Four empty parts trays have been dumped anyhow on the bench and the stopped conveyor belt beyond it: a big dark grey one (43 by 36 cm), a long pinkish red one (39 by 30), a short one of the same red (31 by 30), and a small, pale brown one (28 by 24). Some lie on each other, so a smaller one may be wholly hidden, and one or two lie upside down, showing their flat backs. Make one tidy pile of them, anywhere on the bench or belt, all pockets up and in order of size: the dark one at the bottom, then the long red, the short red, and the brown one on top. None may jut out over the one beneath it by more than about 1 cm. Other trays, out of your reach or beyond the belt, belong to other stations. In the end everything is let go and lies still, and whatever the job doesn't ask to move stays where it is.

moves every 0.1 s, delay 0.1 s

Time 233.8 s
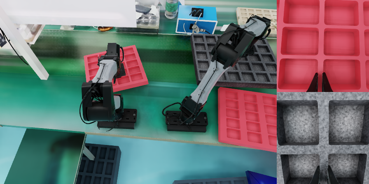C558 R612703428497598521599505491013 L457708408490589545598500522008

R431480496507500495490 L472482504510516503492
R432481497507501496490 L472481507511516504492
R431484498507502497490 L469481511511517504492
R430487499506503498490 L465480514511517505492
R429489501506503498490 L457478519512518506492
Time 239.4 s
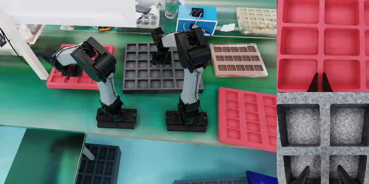C558 R518719435499596527600502495050 L410705413504585552600501491008

R502489495
R502482493
R503475491
R503469490
R503466489
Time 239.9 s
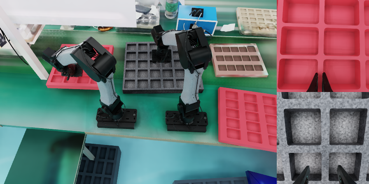C558 R518715436499596527600502495050 L410705413504585552600501491008

R518474478496499501500
R534483467494497502500
R555493452492497501500
R566501440491496499500
R566506434490496497500
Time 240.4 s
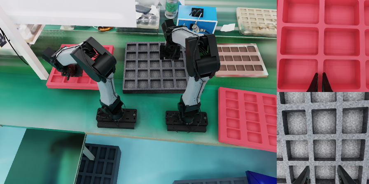C558 R530705430497596527600505493050 L410705413504585552600501491008

R564507434490495497500
R561508435490495497500
R560509434489496497500
R557509432488498497500
R555509431488499498500
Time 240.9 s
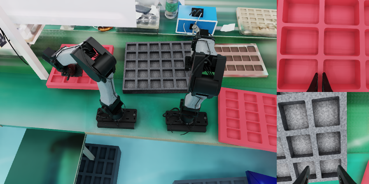C558 R560706408503598520599500485050 L410705413504585552600501491008

R553509431488500500500
R551510431487501501500
R548510432488500503500
R546510434488499505500
R548507437490497505500
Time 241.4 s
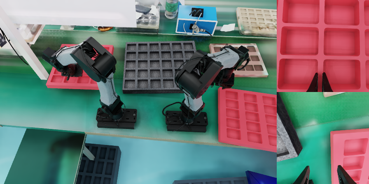C558 R587708383507599509595496469050 L410705413504585552600501491008

R551504440492495505500
R551503441493493505500
R550505441494491505500
R549506442496490505500
R548507442497489505500
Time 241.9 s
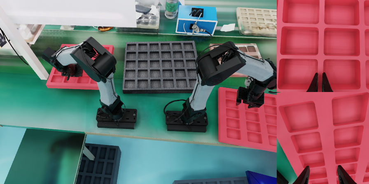C558 R613710358503600501593498463050 L410705413504585552600501491008

R542508448498489504500
R534509455499489504500
R520511468500489504500
R511512478501489504500
R500510490501491505500
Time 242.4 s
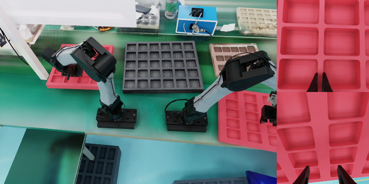C558 R632713337504600500595496469050 L410705413504585552600501491008

R494507498501493505500
R492504502501496504500
R490503503501497504500
R490503503501498504500
R490503503501498505500
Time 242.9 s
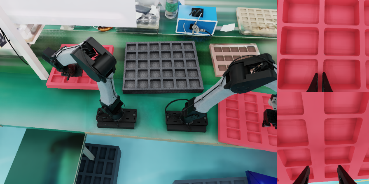C558 R634714335504600499597496475050 L410705413504585552600501491008

R490503503501499505500
R490503503501499504500
R492503503501500504500
R494503502
R495503502
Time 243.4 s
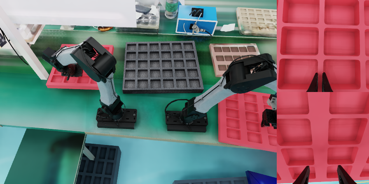C558 R632714335502600500597498476050 L410705413504585552600501491008

R497502501
R499502501
hold
hold
hold
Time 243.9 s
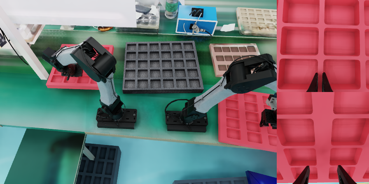C558 R631715335500600500597500476050 L410705413504585552600501491008

hold
hold
R500506501500500499516
R500511501500500500516
R501517501500500499509
R505518500
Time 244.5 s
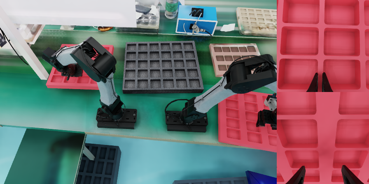C558 R630717336498600501597502476065 L410705413504585552600501491008

R506516499
R508512499500500497500
R509507499500500496500
R508504499500500496500
R506502499499500497500
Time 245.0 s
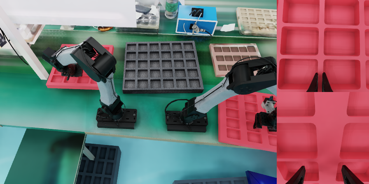C558 R630723336498600501597503476066 L410705413504585552600501491008

R506501499
R505500499
R505500499
R504500499
R504500499
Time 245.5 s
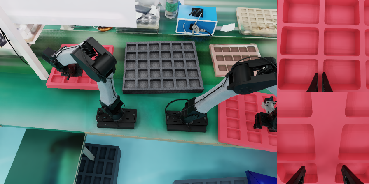C558 R631723336499600501597501476066 L410705413504585552600501491008

R503500499
hold
hold
hold
hold
R500499499500500500460
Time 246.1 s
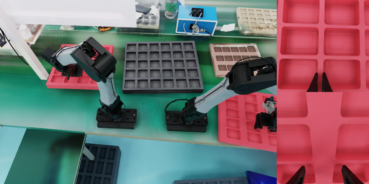C558 R631723336500600501597500476066 L410705413504585552600501491008

R500499500500500500460
R500499500500500500469
R500499500500500500488
R500499500500500500489
R500499500500500500489
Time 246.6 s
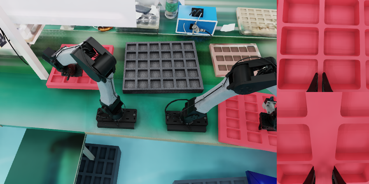C558 R631723336500600501597500476028 L410705413504585552600501491008

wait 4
R500493499
R500486498
R499469500
R500453502
R499446526
R496443550500499498490
R489451572501498499490
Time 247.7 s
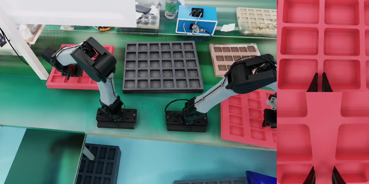C558 R632714339499600500597501476028 L410704413504585552600501491008

R484460579501499500490
R480466576
R479467573501503499490
R477470572501504498490
R474474572502504497490
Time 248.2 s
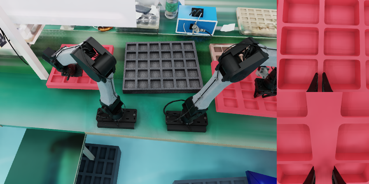C558 R627703371497600499599503485028 L410704413504585552600501491008

R468481570502504497490
R464485568502504497490
R458486565503504497490
R455486562503504497490
R449486557504504497490
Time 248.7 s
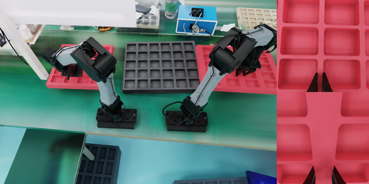C558 R611701401497600497599503489028 L410704413504585552600501491008

R443486552504504497490
R437486544504504497490
R431487537504504498490
R427489526504504499490
R425491520504505499490
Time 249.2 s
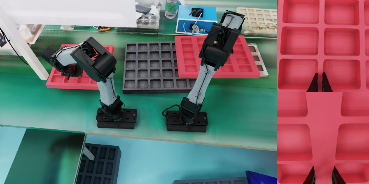C558 R585700422499600496600501494028 L410704413504585552600501491008

R423491513504505499490
R423491511505505499490
R423491506506505500490
R423491502506505500490
R423493498506505501490
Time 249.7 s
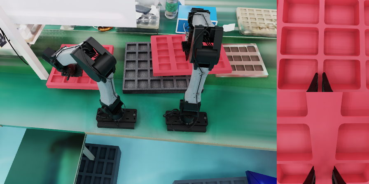C558 R552700426501600495600499498028 L410704413504585552600501491008

R422496496506505501490
R432504494506506502490
R442511495506507502490
R464516499506508502490
R479519505506507502490
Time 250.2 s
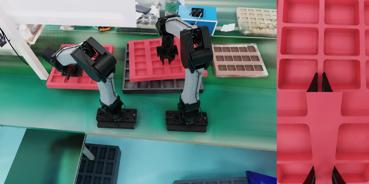C558 R522703421501600495600499501028 L410704413504585552600501491008

R491513509506506502490
R495507510505504502490
R496502509505502502490
R497500508504501502490
R498500506503501502490
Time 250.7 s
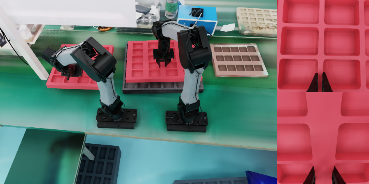C558 R519707421501600497600499495028 L410704413504585552600501491008

R498500505503501502490
R499500504503500501490
R499500503
R500498502
R500498501
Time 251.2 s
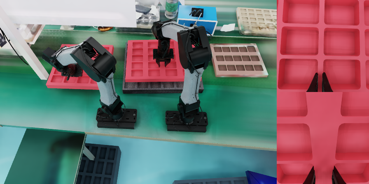C558 R519708423500600499600500495028 L410704413504585552600501491008

R500498500
R500498500
R500497500
R500497500
R500497500
R500497500
hold
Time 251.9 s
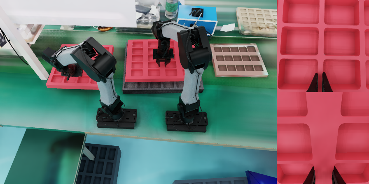C558 R519708423500600500600500495028 L410704413504585552600501491008

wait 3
R500507499
R500515498499500500490
R500519498
R500519500
R499516503
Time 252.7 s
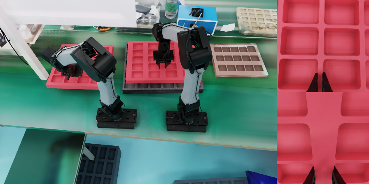C558 R519710421500600499600500495028 L410704413504585552600501491008

R498514503
R499511503
R499510501
R499509501
R499509500
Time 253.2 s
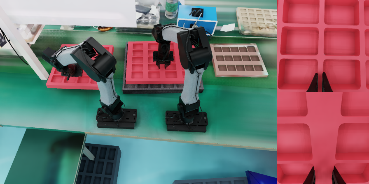C558 R519711422499600501600501495028 L410704413504585552600501491008

R500509500
R500509499
R500506499
R500503499
hold
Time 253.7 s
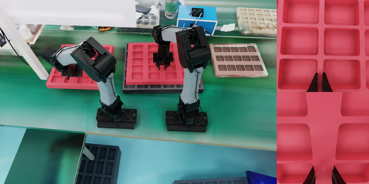C558 R519714422500600500600500495028 L410704413504585552600501491008

hold
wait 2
R500500500500500500539
R500500500500500500539
R500499500500500500526 L500491499
R501497499 L500481499
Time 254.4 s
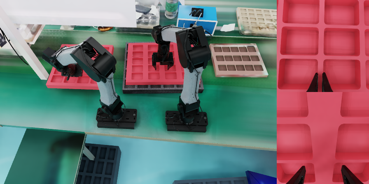C558 R519714422499600500600501495065 L410704413504585552600501491008

R501492499 L512467495
R500487499 L525456491
R500479499 L548456483500499500492
R500471501 L564461480
R500465501 L577480478497498497492
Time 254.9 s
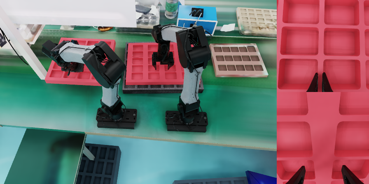C558 R519712422500600499600500495065 L417690412501584555599505491008

R501462499 L583501475494496494492
R520465500502508499500 L578513476493494493492
R539470502502516498500 L566513480493492493492
R565480504503527497500 L550510486494490495492
R582486508504535496500 L540509490495488497492
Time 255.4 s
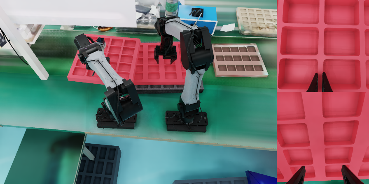C558 R525703424499600501599501486065 L449685406506584555599504484008

R589492509506537495500 L533509493495487498492
R589498507505537494500 L529509495496487499492
R588502508506536494500 L526507499498486500492
R587503510506535494500 L525506501499486501492
R588506512506534493500 L528505505500486501492
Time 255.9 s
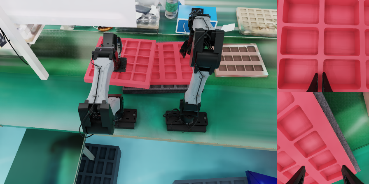C558 R561702428505600505580499440065 L469686403509586551598500482008

R589506515506534493500 L530504509501485501492
R591505517507532492500 L541501515502485501492
R593503517507532492500 L551496523505485501492
R593504516506530491500 L561490532508485499492
R592505514505530491500 L566488538510485498492
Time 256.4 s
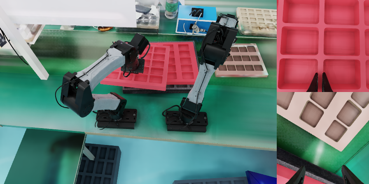C558 R597706432512599505546499411065 L489690403506590542599502483008

R591506512504529492500 L567489541511486497492
R591508511503529492500 L568488543511487497492
R582510508502527493500 L557501540510489498492
R571512504500526494500 L545513535509491499492
R548515500499521496500 L523522524508493500492
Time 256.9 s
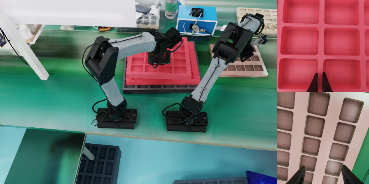C558 R634710439523597506511504401065 L518691414503589545600501491008

R534516498498518497500 L511522517507494500492
R517511494497512498500 L504511514508496500492
R510505494498508498500 L499507510507496501492
R507500493498505498500 L496505508506497503492
R507498494498504498500 L494504506505497504492
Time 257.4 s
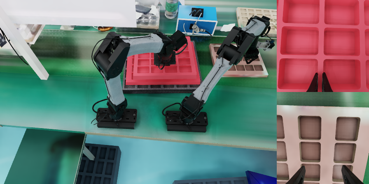C558 R644716440525597502496503400065 L523697418505588547600498495008

R507498494498503498500 L493505505505497505492
R507498494498503497500 L493505505505498505492
R506500495498502498500 L493505504504498504492
R505500497 L495502504503498503492
R503501499 L497499503
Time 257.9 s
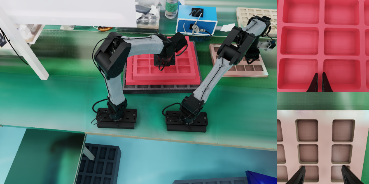C558 R645715438526596500494502400065 L522698419501587549600501496008

L499499502
R499502500
R499502500
hold
hold
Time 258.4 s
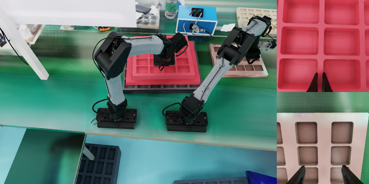C558 R646715438527596499493501400065 L522698420500586551600502497008

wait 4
R500506500 L501504499
R501511500 L501508499499501499492
R502516500 L501511499
R502521500 L501514499
R503519500 L501515499
R503515500 L502516499
R504509501 L501514499
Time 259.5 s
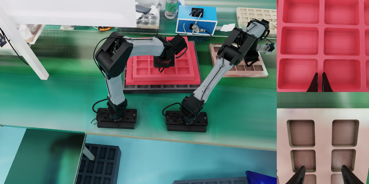C558 R646720438526597498493500400065 L522701420500586551600502497008

R503506501 L502511499
R502504501 L502507500
R501504501 L502504500
R501504501 L501504499
R501503501 L500504498
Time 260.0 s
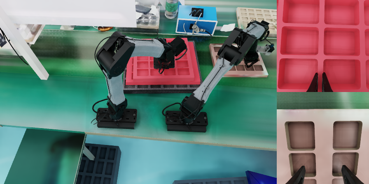C558 R647722438527596499493501400065 L522704420500586552600501497008

R501503501 L500504498
R500502500 L499504498
R500502500 L500503498
L500502499
hold
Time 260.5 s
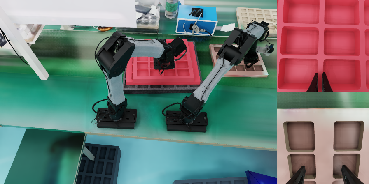C558 R647723438527596499493501400065 L522704420500586551600501497008

hold
R500500500501500500460 L500501499499501500539
R500500500501500500460 L500501499499501500539
R500499500500500500468 L500499499499501500527
R499498501500500500488 L499498498
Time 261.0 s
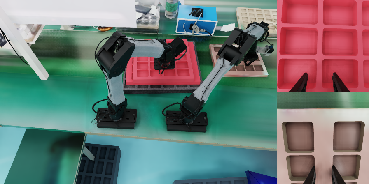C558 R647723438527596499493501400028 L523704420502586551600500497045

R500498501500500500489 L498493497
R500498501500500500489 L498488496
R500491501 L497480494
R500485501 L498471494
R500468501 L499464492
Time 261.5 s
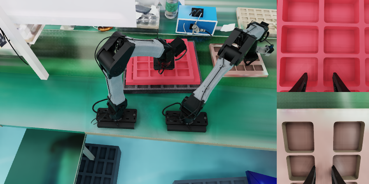C558 R647723438526596499493501400028 L522704419500587549600502496046

R499455500 L500460491
R484443492 L481465488502495498500
R469437483 L462471485501491498500
R449436474 L438480479501485498500
R440431472 L421489475500481499500
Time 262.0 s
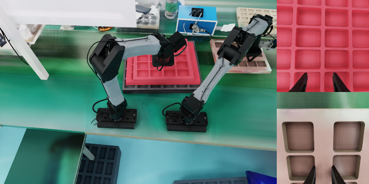C558 R643710435525597497493499400028 L519693415503586551600498498046

R433434477502500498490 L413497472499477501500
R432442479502501497490 L413498471498476502500
R431453480501502498490 L415498469498475503500
R428462478 L414499467497474504500
R425475479500503498490 L414499463497473505500
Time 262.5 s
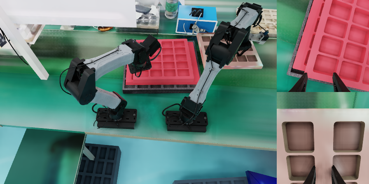C558 R617689426525597499496500400028 L488691406492587550597494525046

R423485480500503498490 L414498460496472506500
R422491483500504498490 L422499460496473507500
R424492488501505497490 L431500462495475507500
R425492492502506497490 L450504468495483507500
R425492494502507497490 L464508474495490506500
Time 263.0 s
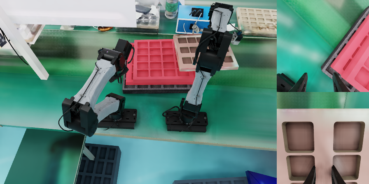C558 R584686423524597499501498400028 L458689394473586544579494561046

R426492496502508497490 L481507482495497505500
R427493498501508497490 L490503489496500503500
R429494501501509497490 L496501493497502502500
R431494506500509497490 L498501494498502502500
R443504510501509497490 L498501494
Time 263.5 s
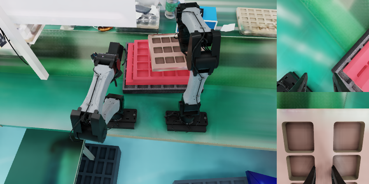C558 R550686425524597500503499400028 L452690391467586539576499565046

R453514509501509498490 L498500494
R474520502500509498490 L498500495
R486521502501507498490 L498500497
R495513501502506499490 L498500498
R499507498501504499490
